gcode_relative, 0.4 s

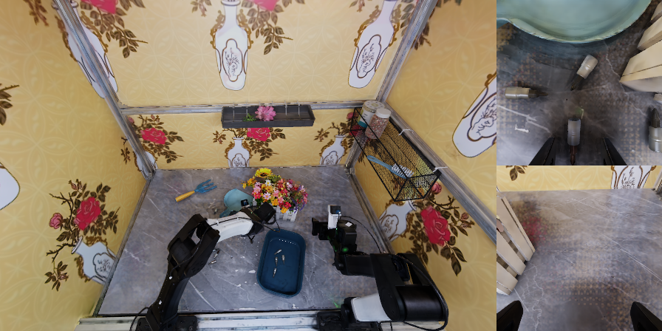R 350 -307 83, 90 1 -43, 0 -100 -3, 93. L 366 20 19, 47 12 -87, 26 -96 1, 38. Camera -104 13 892, 70 0 -71, -2 -100 -2

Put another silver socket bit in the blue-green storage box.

T2 G91 G1 X-0.2 Y-0.3 Z-0.3 A0.0 B0.0 C0.0 S38.4
